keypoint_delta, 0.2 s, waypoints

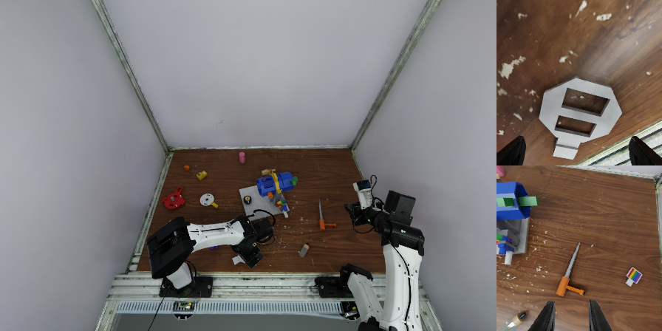R 373 673 357, -13 67 73, 99 1 17, 32. L -28 874 247, -3 100 -3, 68 0 -73, 94. Camera 910, -1 77 64, 100 2 0

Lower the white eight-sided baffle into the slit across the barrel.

R500498501505500500496500499 L503513504505500496499502502
